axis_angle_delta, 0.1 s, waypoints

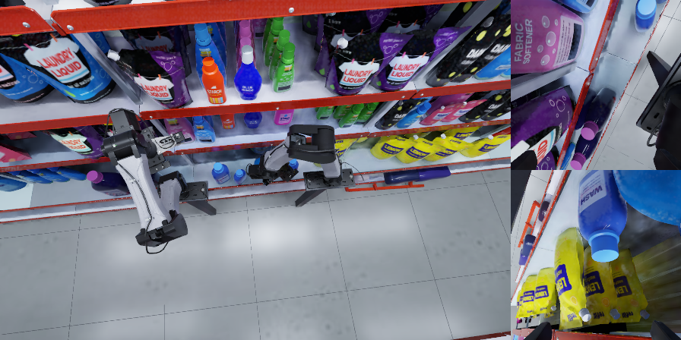R 99 -151 280, 39 -45 -80, 81 58 7, 79. L 106 330 536, 31 1 -95, -89 -33 -30, 92. Camera -215 23 1288, 28 -2 -96, -9 -100 0

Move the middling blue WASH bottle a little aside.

right position: 1.1 -1.1 -4.5; rotation: -0.65 -0.38 0.66 14.3; gripper: 7.7
left position: -0.9 -2.9 -0.4; rotation: -0.24 0.14 -0.96 8.8
